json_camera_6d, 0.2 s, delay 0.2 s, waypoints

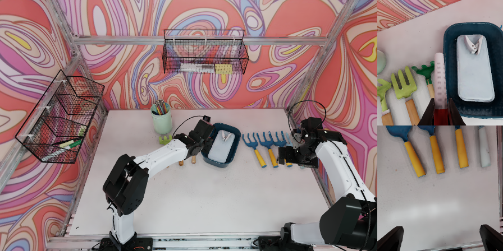R 419 150 815, 4 45 89, 99 13 -11, 96. L 59 67 909, 21 -5 98, 92 35 -18, 17. Camera 899, 0 -64 -77
{"right": {"position": [0.419, 0.150, 0.815], "rotation": [0.163, -0.884, 0.439, 0.986, 0.129, -0.106], "gripper": 0.096}, "left": {"position": [0.059, 0.067, 0.909], "rotation": [0.335, -0.935, -0.118, 0.918, 0.352, -0.182], "gripper": 0.017}}

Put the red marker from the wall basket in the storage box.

{"right": {"position": [0.419, 0.150, 0.815], "rotation": [0.158, -0.886, 0.435, 0.987, 0.124, -0.105], "gripper": 0.096}, "left": {"position": [0.179, 0.080, 0.959], "rotation": [0.319, -0.913, -0.253, 0.891, 0.380, -0.249], "gripper": 0.000}}
